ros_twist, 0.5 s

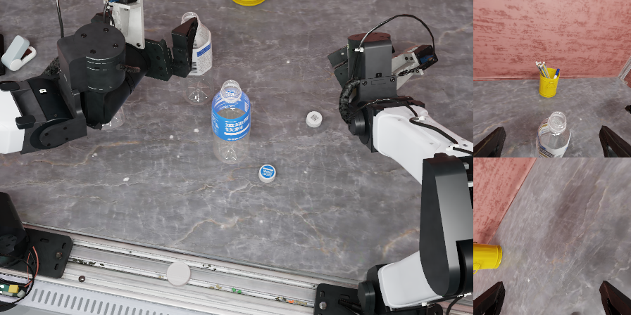R 391 -231 103, 77 -3 -63, -51 -62 -59, 91. L 316 92 260, 96 -21 -18, -19 -97 13, 91. Camera -171 -105 847, 44 8 -90, 18 -98 1

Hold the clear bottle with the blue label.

right_twist: {linear: {x: -0.011, y: 0.052, z: -0.002}, angular: {x: 0.48, y: 0.15, z: -0.22}}
right_gripper: {position: 0.091}
left_twist: {linear: {x: -0.158, y: -0.111, z: -0.064}, angular: {x: 0.00, y: -0.14, z: -0.20}}
left_gripper: {position: 0.091}
